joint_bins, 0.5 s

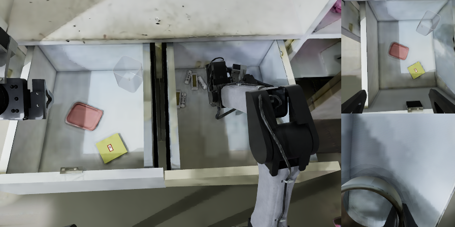R joints 9 126 72 -10 84 -36, 427 -328 84, 20 -97 -11, 21 -6 98, 9. L joints 12 77 99 -84 8 11, 279 271 312, 47 -2 -88, -1 -100 2, 92. Camera 53 1 728, 42 -3 -91, -2 -100 2

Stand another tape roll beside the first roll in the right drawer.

128 128 129 124 128 130 0 128 128 128 128 128 128 255
